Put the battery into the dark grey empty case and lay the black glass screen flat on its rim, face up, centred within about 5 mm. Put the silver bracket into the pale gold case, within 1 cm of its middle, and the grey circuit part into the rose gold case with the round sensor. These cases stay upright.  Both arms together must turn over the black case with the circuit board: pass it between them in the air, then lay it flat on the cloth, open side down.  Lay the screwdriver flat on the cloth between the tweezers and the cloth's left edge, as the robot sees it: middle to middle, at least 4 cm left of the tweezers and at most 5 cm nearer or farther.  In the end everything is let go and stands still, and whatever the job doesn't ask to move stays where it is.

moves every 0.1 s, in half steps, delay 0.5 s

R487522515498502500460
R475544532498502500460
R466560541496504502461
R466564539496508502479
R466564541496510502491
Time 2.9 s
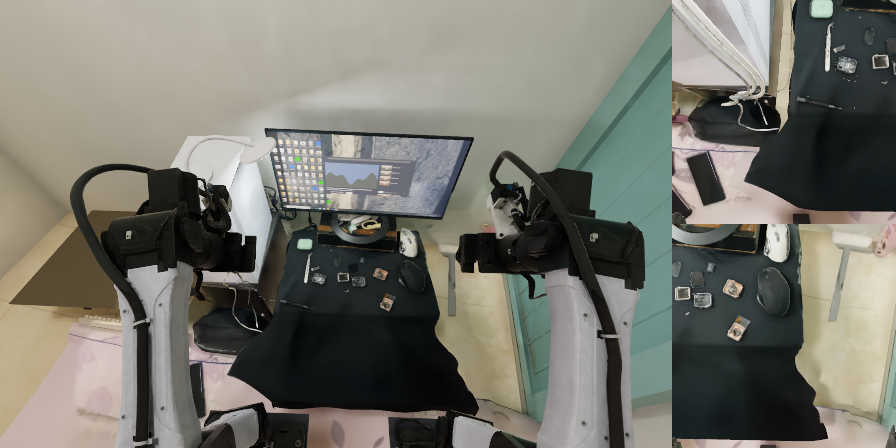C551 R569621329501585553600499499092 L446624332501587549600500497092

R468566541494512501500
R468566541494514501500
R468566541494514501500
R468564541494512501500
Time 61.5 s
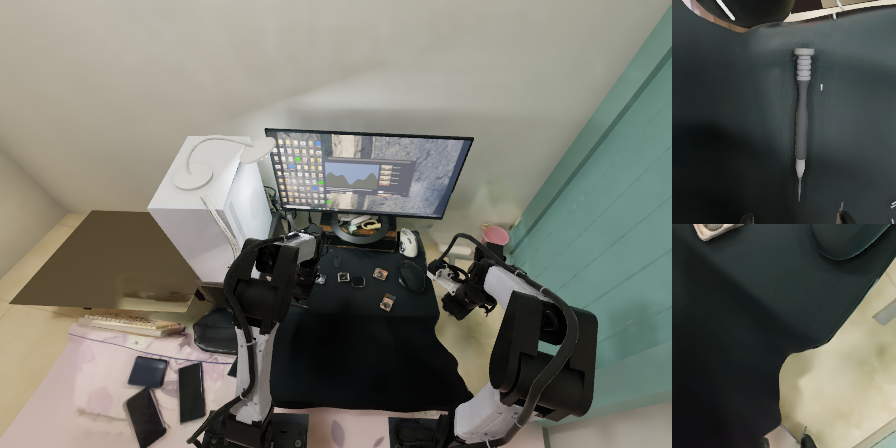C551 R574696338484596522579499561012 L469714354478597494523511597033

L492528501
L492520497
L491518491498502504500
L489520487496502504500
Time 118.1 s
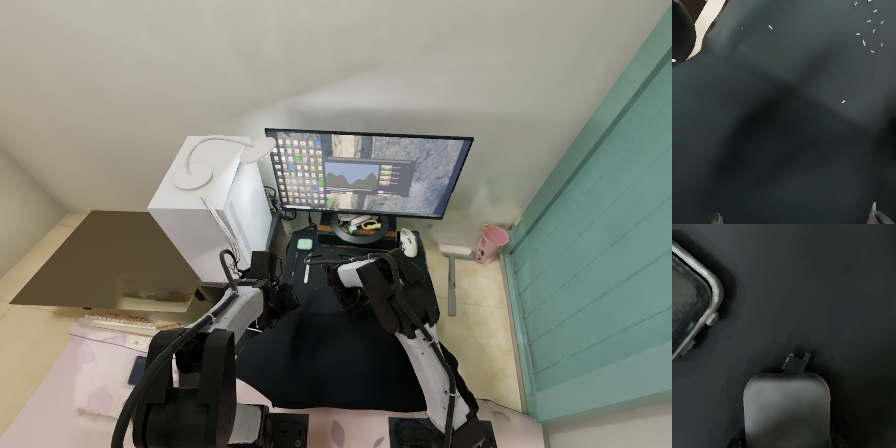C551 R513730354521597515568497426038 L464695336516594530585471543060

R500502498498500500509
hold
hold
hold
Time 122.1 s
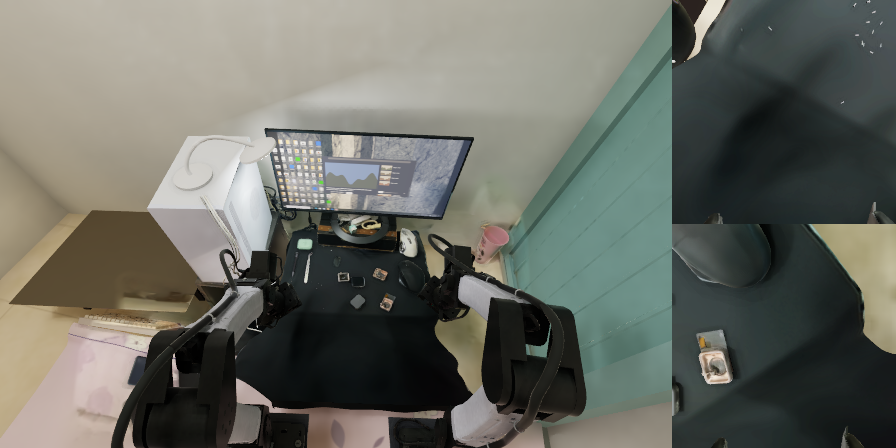C551 R564699341494595530576524439050 L464695336516594530585471543060

R501474506510496501500
R501474506510496501500
R503474506510496501500
R502478504508498499500
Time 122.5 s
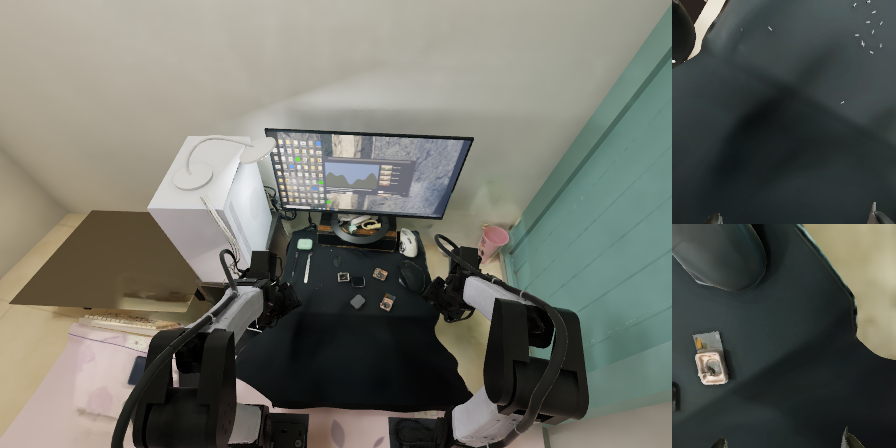C551 R566699341493595531577525441050 L464695336516594530585471543060

R500488502
hold
hold
hold
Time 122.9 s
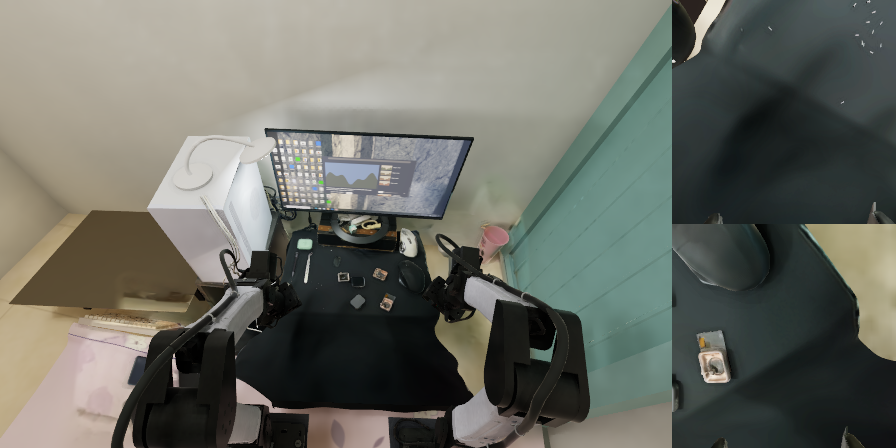C551 R566698341493594533577526442050 L464695336516594530585471543060

hold
hold
hold
hold
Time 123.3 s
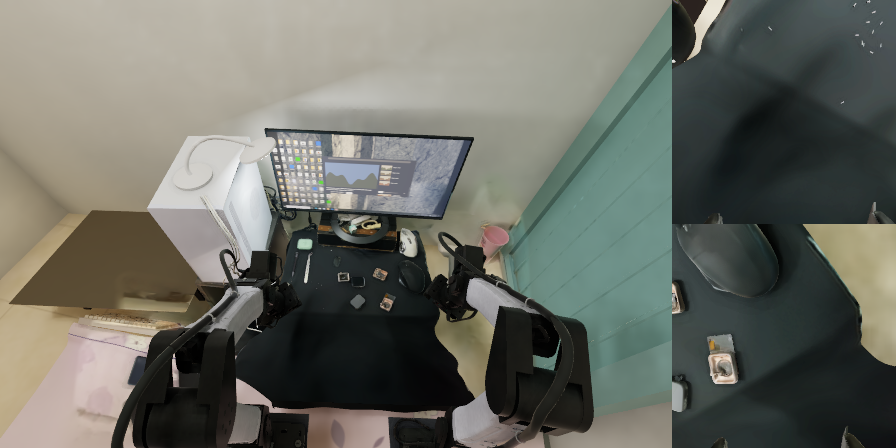C551 R567696342493593535577527443050 L464695336516594530585471543060

hold
hold
hold
hold
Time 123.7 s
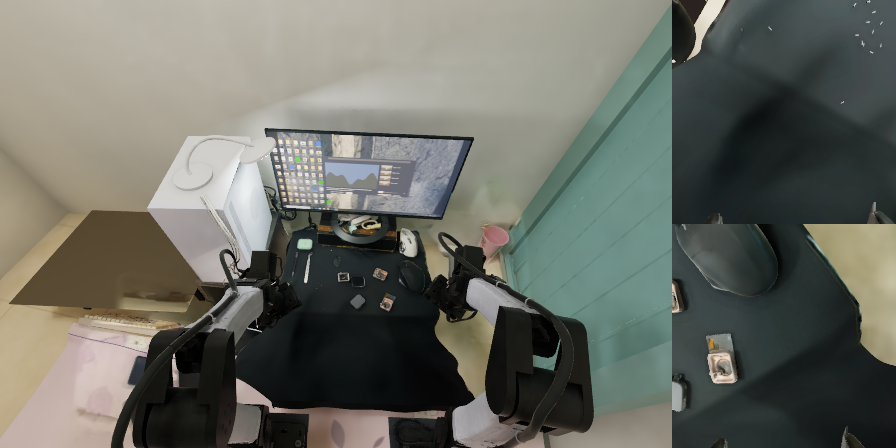C551 R567696342493593535577527443050 L464695336516594530585471543060

hold
hold
hold
hold
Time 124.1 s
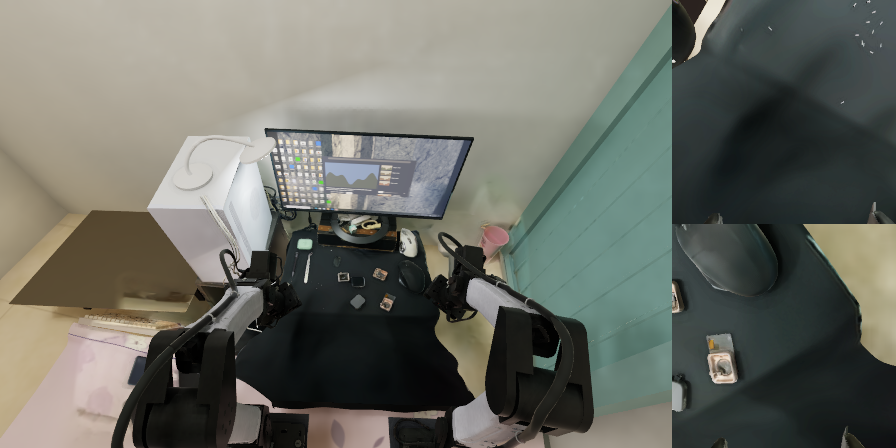C551 R567696342493593535577527443050 L464695336516594530585471543060

done
